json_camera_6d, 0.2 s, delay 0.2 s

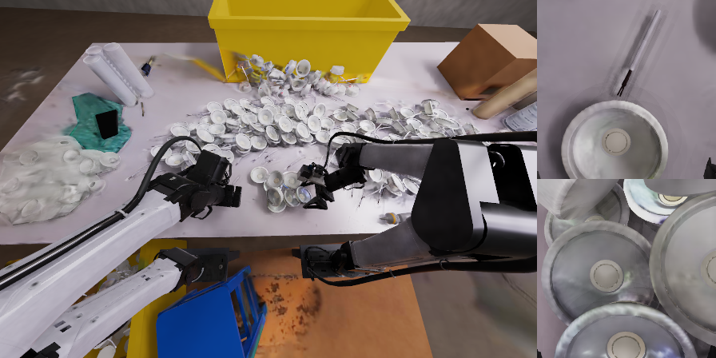R 135 58 550, -68 43 59, 9 -75 65, 92. L -153 55 525, 4 11 99, 99 9 -5, 91. Camera 557, 1 -41 -91
{"right": {"position": [0.135, 0.058, 0.550], "rotation": [-0.725, -0.500, -0.474, 0.091, -0.752, 0.653], "gripper": 0.092}, "left": {"position": [-0.153, 0.055, 0.525], "rotation": [0.096, -0.990, 0.103, 0.995, 0.091, -0.051], "gripper": 0.091}}

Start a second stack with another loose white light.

{"right": {"position": [0.135, 0.058, 0.552], "rotation": [-0.724, -0.506, -0.469, 0.094, -0.746, 0.659], "gripper": 0.074}, "left": {"position": [-0.102, 0.065, 0.486], "rotation": [0.394, -0.877, -0.274, 0.834, 0.467, -0.296], "gripper": 0.092}}
